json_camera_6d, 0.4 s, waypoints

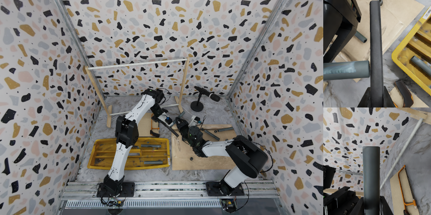R 103 79 865, -42 -63 65, 27 60 75, 19. L 25 108 867, 45 75 48, -73 62 -28, 14. Camera 894, 1 -64 -77
{"right": {"position": [0.103, 0.079, 0.865], "rotation": [0.867, -0.492, 0.085, 0.268, 0.602, 0.752], "gripper": 0.019}, "left": {"position": [0.025, 0.108, 0.867], "rotation": [0.509, 0.221, -0.832, -0.733, 0.618, -0.284], "gripper": 0.014}}

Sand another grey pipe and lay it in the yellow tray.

{"right": {"position": [0.102, 0.094, 0.871], "rotation": [0.857, -0.506, 0.096, 0.277, 0.609, 0.743], "gripper": 0.000}, "left": {"position": [-0.032, 0.077, 0.894], "rotation": [0.612, 0.147, -0.777, -0.614, 0.708, -0.350], "gripper": 0.000}}
